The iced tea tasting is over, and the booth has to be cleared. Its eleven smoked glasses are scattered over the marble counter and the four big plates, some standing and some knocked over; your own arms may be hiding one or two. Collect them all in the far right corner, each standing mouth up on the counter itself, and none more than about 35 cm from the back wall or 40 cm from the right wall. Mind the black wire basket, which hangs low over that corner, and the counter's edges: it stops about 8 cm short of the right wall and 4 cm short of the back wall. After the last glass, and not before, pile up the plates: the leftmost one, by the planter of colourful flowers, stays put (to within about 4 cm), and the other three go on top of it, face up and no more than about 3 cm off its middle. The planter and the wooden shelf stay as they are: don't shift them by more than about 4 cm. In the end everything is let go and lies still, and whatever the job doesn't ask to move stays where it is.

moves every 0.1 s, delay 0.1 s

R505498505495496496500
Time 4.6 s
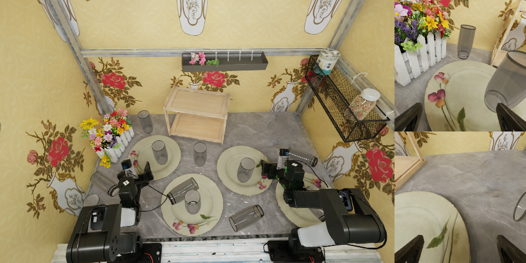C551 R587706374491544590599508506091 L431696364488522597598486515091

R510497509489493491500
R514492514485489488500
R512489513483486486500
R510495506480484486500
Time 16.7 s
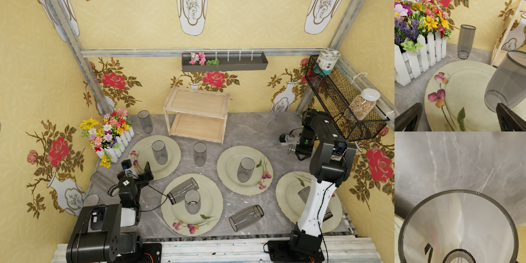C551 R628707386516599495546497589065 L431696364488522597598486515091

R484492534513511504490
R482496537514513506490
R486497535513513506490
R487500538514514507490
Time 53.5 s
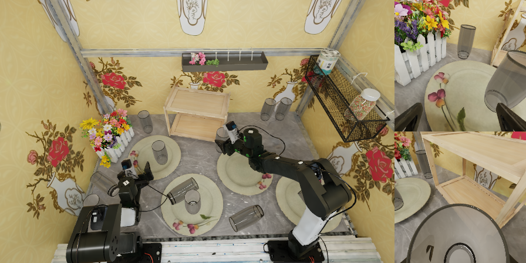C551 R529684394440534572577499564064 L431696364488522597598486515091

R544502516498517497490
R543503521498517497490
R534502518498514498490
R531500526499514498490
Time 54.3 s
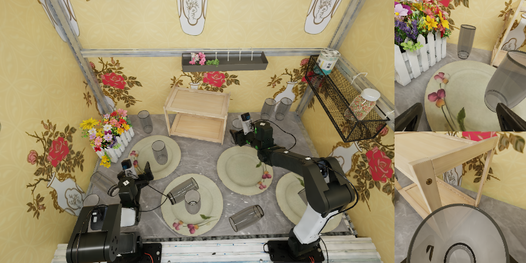C551 R548682408459536584589497545064 L431696364488522597598486515091

R525510536497512498490
R526509544498513499490
R524507536498512499490
R525507535498513499490
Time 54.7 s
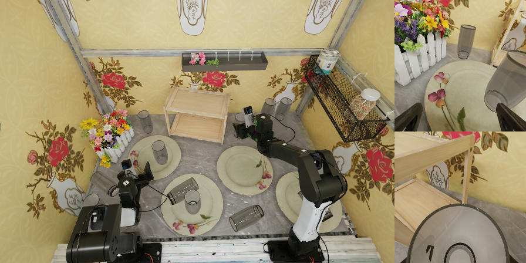C551 R553684419466537586593497538064 L431696364488522597598486515091

R525507536498512499490
R527507544498513499490
R525508535498512499490
R527510534497513499490
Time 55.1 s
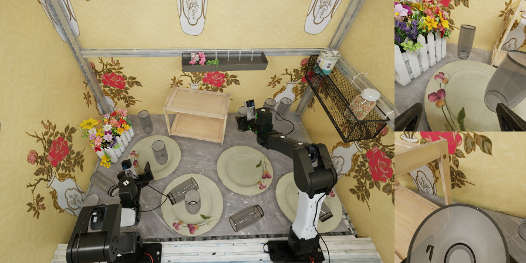C551 R558683431473537589595498530064 L431696364488522597598486515091

R526511535497513499490
R528511542498513500490
R527511534498512499490
R529513532497513499490
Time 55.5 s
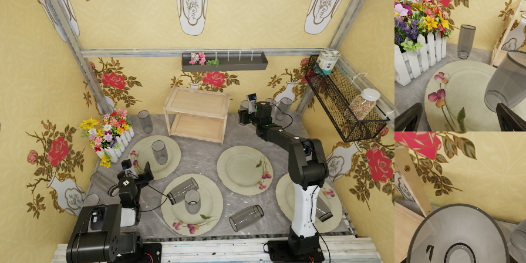C551 R563684441479536591597498523064 L431696364488522597598486515091

R529514534497513500490
R530513540499514500490
R527514531499512500490
R529519529498512500490
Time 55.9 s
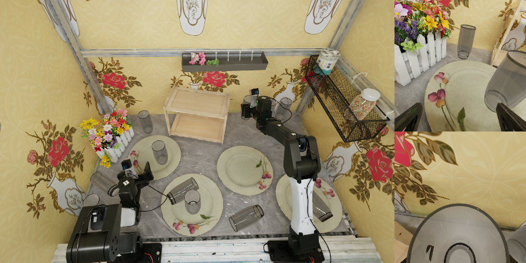C551 R568685452486535592599499515064 L431696364488522597598486515091

R528521527498512500490
R523517524499510500490
R520523515498509500490
R516527509498508499490
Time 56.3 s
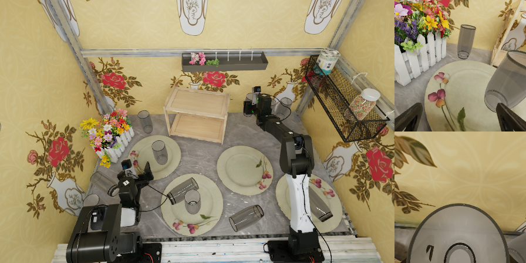C551 R573689459491536593599500510064 L431696364488522597598486515091

R514527508499507499490
R513524508500507499490
R513518508501506499490
R512508508503506500490
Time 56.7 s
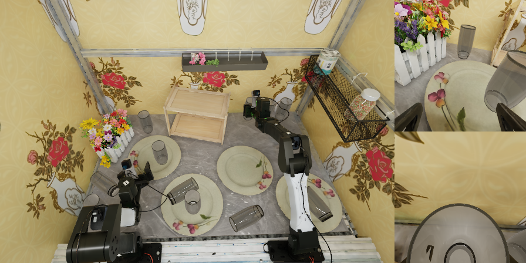C551 R573697459492540591600500509064 L431696364488522597598486515091

R512505508504506500490
R512505507504506500490
R511508506503506499490
R511513505502506499490
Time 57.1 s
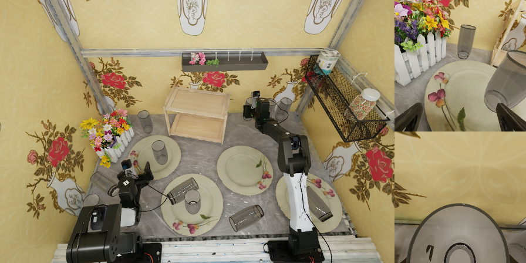C551 R574697460492538592600501508064 L431696364488522597598486515091

R511515505501505499490
R511515504501505499490
R511514503501505499490
R511511503501505499490
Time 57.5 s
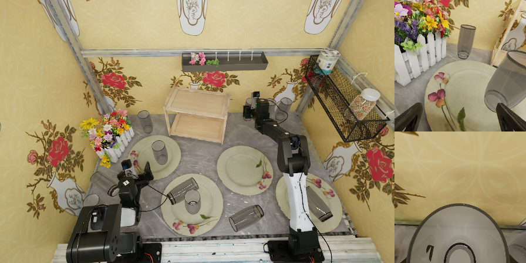C551 R574698460492537592600501508064 L431696364488522597598486515091

R511511503501505499490
R511512502500505499490
R511512502500505499490
R510512502499505499490
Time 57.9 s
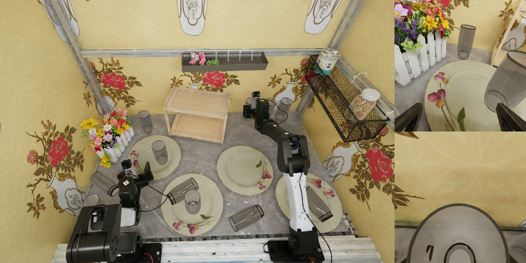C551 R574698461493536593600500507064 L431696364488522597598486515091

R508510501499504499490
R505506500
R501502500
R500502499
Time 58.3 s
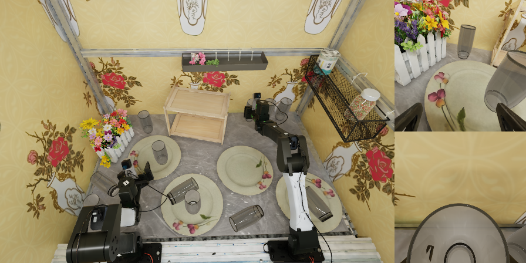C551 R577700461497536593600499503064 L431696364488522597598486515091

R499502499
R499502499
R499501499
R498502499
R499502499
R499502499
R499502499
R499502499
R499500499499499500527
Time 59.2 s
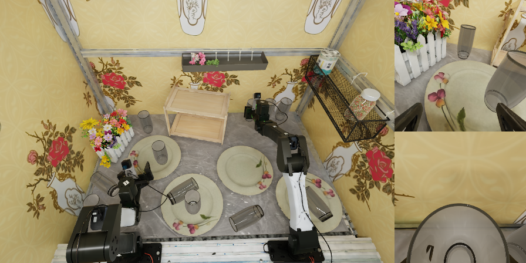C551 R577700461497536593600499503064 L431696364488522597598486515091

R499498499499499500527
R499497499499499500524
R499498499 L500499500
R499493484 L500496499499501500500
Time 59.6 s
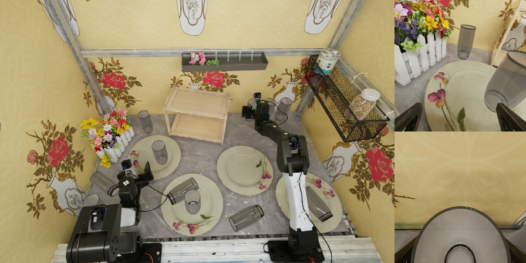C551 R577699461497535594600499503090 L431696364488522597598486515091

R500488470 L499492499
R500482458 L499489499498502501500
R497465458 L499489500497502502500
R493454461507498501500 L499492499495503502500
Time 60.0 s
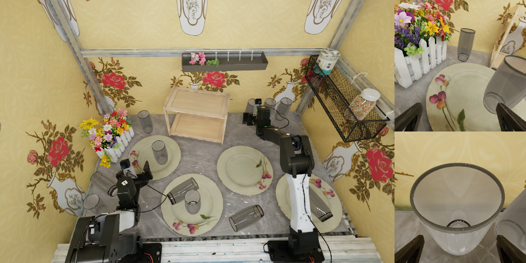C551 R578704449498542591600499503090 L430692363488520597598486515091

R494458473507498501500 L500497499494503502500
R487471472507496502500 L500498498494503502500
R480482469506494503500 L501497498493504502500
R475491460504492503500 L500493497494504502500
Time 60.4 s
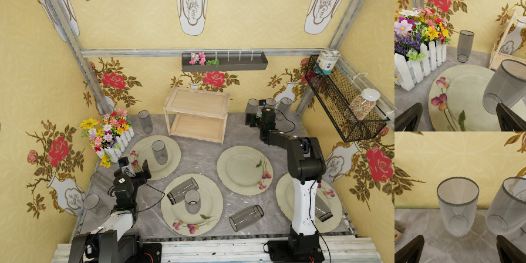C551 R577697440496536593600500504090 L430690363490524597598487514091

R478487472504493503500 L500493499495503501500
R477480475507492503500 L501494498495503501500
R475479473509491504500 L501495496493503501500
R471484464508490504500 L500490495494503502500
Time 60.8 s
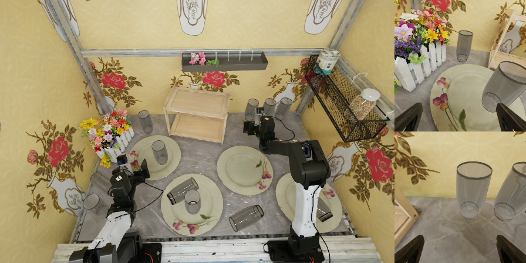C551 R572698430490533594599501510090 L429687362491527596598488512091

R475485474506492503500 L501490497496503502500
R473484476507491503500 L501492496495504502500
R472483474507491504500 L501493494493504502500
R469488465507489504500 L500486493494504502500
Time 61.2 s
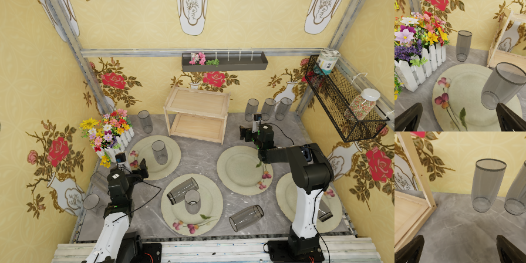C551 R565698421482529594598503517090 L429684360493530595599489511091

R474487474505491504500 L502487495496503502500
R472487477506491504500 L503489493494503501500
R470486476506491504500 L502491491492504501500
R465490469506489504500 L502485489493504502500
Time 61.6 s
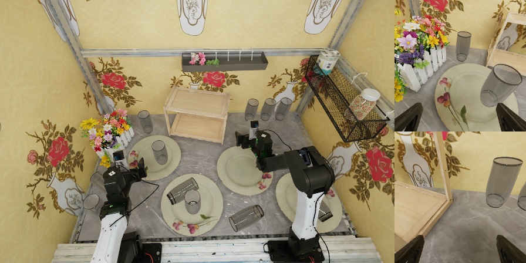C551 R558699412474524594597505525090 L429680359494534594599490510091

R471490476505491503500 L501487492495503502500
R470488479505490503500 L503489490494504502500
R467487480505490503500 L502490488492504501500
R461491475504489503500 L502483486492504501500
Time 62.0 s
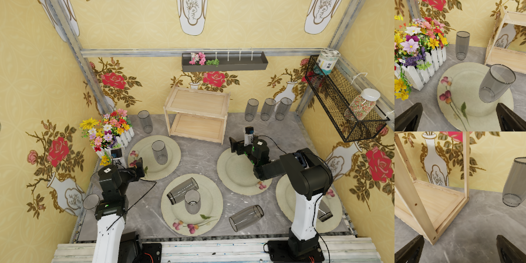C551 R549699405466520592594506534090 L428675357495538593599492508091

R468492480503490503500 L503485489495504501500
R468493481502489503500 L504487487494504501500
R466494482502489503500 L504489485492504501500
R460498479501487502500 L503482482492504502500
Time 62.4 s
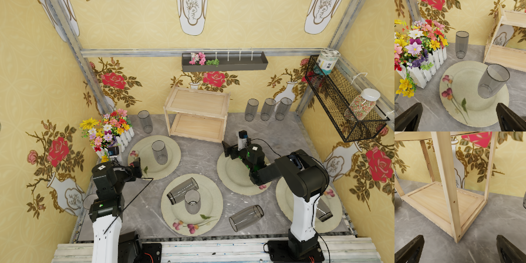C551 R539697400456515589590507543090 L428670354497542591600493507091

R466501482500488501500 L503484486495504502500
R465505485499486501500 L504486484494504501500
R463509487499484500500 L505488482492504501500
R459511488498483500500 L505483481492504501500
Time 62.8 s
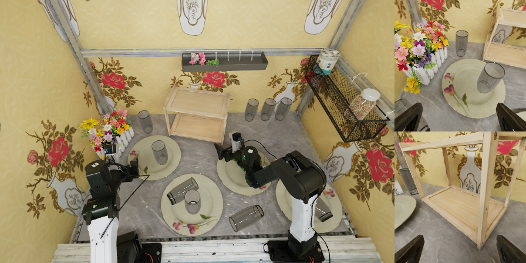C551 R528695395445511583584508554090 L428664350497546589600495506091

R452508490499479500500 L505479481492505501500
R449504491500477501500 L505482479491505501500
R450503493501475500500 L506487480492505501500
R451505491500474500500 L507493483492505500500
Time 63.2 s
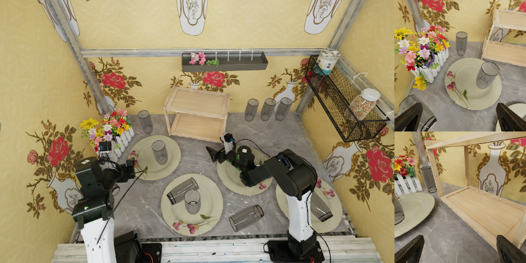C551 R515695393430508571572509569090 L428654345497548588600498504091

R452507489500472499500 L507497485492504500500
R452509487500470498500 L506495487493504500500
R453512485500469497500 L505492488494503500500
R454514483499469496500 L504491488495503500500
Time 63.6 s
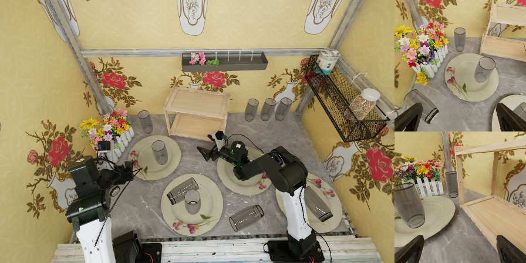C551 R502693393415502552552507585090 L429652341499553585600498503091

R455515480499468496500 L505491488495503500500
R456515478500468496500 L505492487495503500500
R455515476500468497500 L505491487495503500500
R456516476500469496500 L505491487495503500500
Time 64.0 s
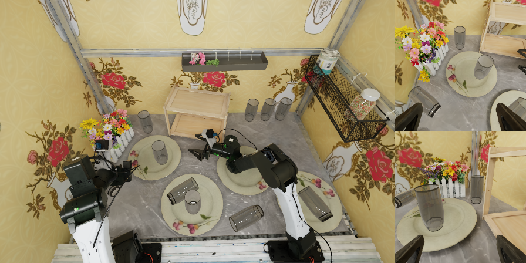C551 R489692390403499526526502597090 L429648338499556583600499502091

R466517479498476496500 L505494490495503499500
R471517481497482495500 L505495491496503499500
R476517485496487495500 L505497491496503499500
R476516489496489495500 L505496492496503499500
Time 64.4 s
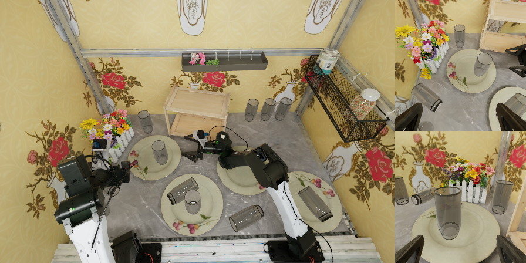C551 R479692386400498507507499600090 L429646336499558581600500502091

R478516491496491496500 L505495493497503499500
R483516492496493495500 L505496494498503499500
R486517494496495495500 L504498495498503499500
R487516495496496495500 L505498495498503499500
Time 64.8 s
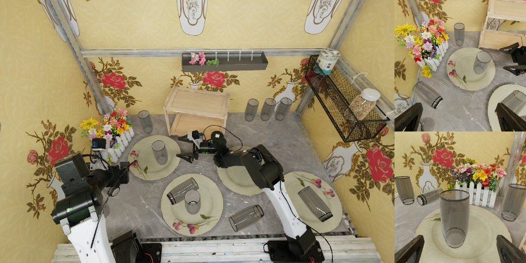C551 R474692384400497501501498600090 L429645335499560580600500501091

R487515497496497495500 L505496496498503499500
R486516496495497495500 L505496496
R486516497495497495500 L504496496
R488517497495498495500 L504497496
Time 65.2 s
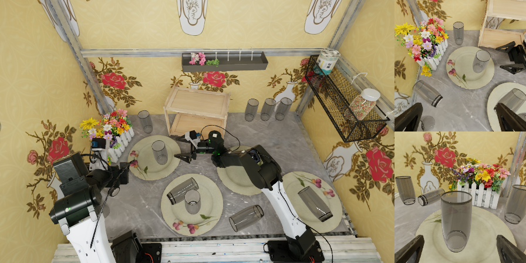C551 R471692384400497499499498600090 L430644334500560580600500500091

R491517498495498495500 L504498497
R494516498495499495500 L504498498
R495515498496499496500 L504498498
R495515498496499496500 L504498498
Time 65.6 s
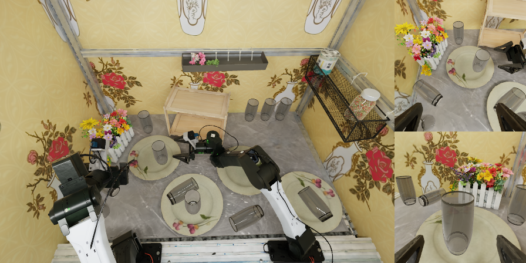C551 R470693383400498498498498600090 L430643333500561579600500500091

R496515498496499496500 L503499499
R496514499496499496500 L502500499
R497510499497499497500
R499505500
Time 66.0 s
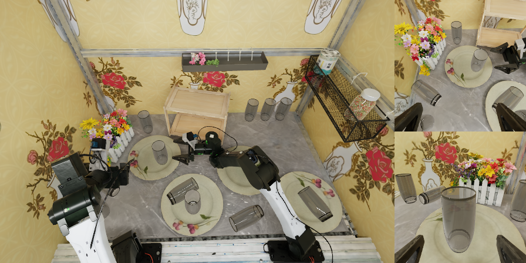C551 R469696383400501498498501600090 L431643333502561579600499498091

hold
hold
hold
hold
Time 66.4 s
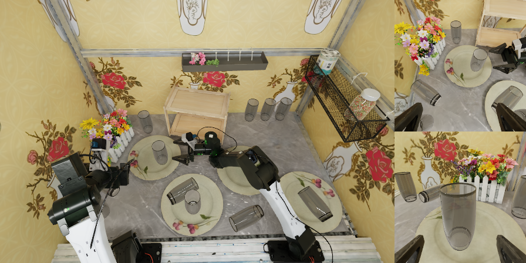C551 R469697383400502498498502600090 L431643333502561579600499498091

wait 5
R489499499
R477499498
R468501497
R466505496
R475509498497501497500
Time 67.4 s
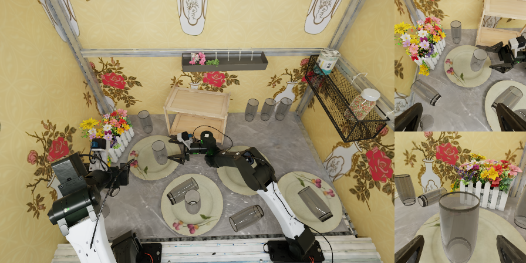C551 R461694382400499495495499600090 L431643333502561579600499498091

R482510502497502497500
R486510504497503497500
R486508504497503498500
R490508503497503498500
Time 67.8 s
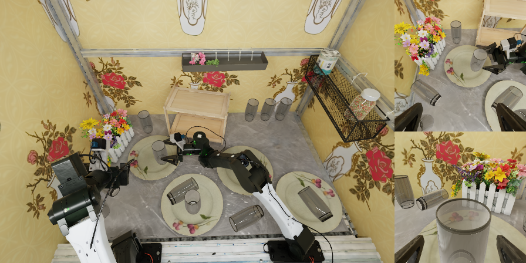C551 R455695382400500496496500600090 L431643333502561579600499498091

R490507500497502498500
R490507500498501498500
R490506501498501498500
R490507501498502498500
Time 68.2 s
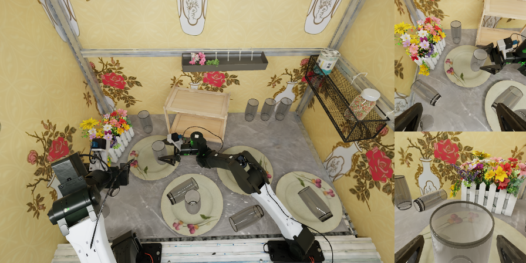C551 R452695382400500496496500600090 L431643333502561579600499498091

R490507501498502498500
R491507500498502498500
R494507501
R497507501
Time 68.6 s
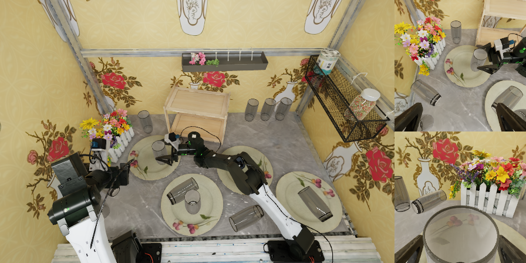C551 R450695381400501496496501600090 L431643333502561579600499498091

R499506502
R499506501
R499506501
R499505501
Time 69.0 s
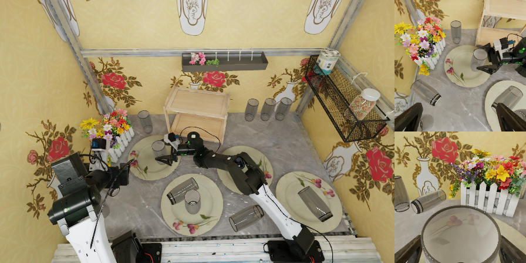C551 R450696382400501497497501600090 L431643333502561579600499498091

R499505500
R500503500
hold
hold
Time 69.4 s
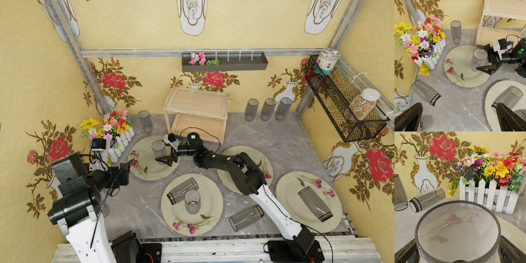C551 R450697382400502498498502600090 L431643333502561579600499498091

hold
R500498499500499501460
R500498499500499501460
R500498499500499500460
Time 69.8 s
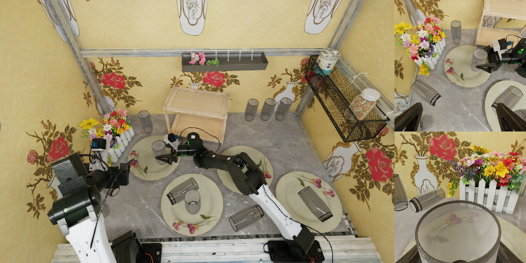C551 R450697382400502498498502600065 L431643333502561579600499498091

R500498499500499500460
R500498500500500500460
R500498500500500500460
R500488500
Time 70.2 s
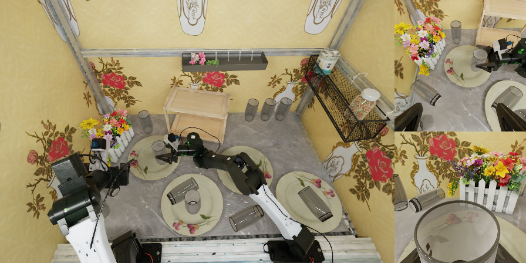C551 R450697382400502498498502600065 L431643333502561579600499498091

R500478500
R502471501
R505464501
R505464501
R504465500
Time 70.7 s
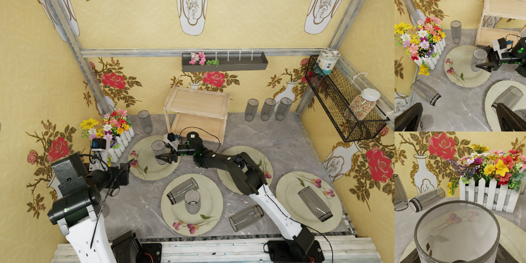C551 R450697382400505498498505600065 L431643333502561579600499498091

R504465500503500503490
R504465500504500503490
R504465500504500504490
R504465500504500504490
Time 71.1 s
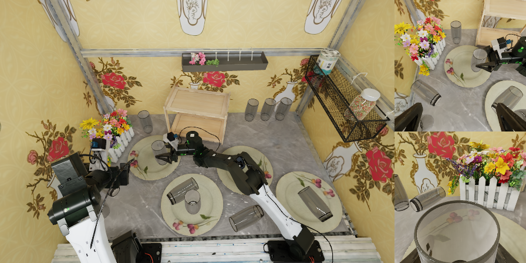C551 R450697382400506498498506600065 L431643333502561579600499498091

R503466500504500504490
R502467500505500505490
R501473499505500504490
R500485499503500503490
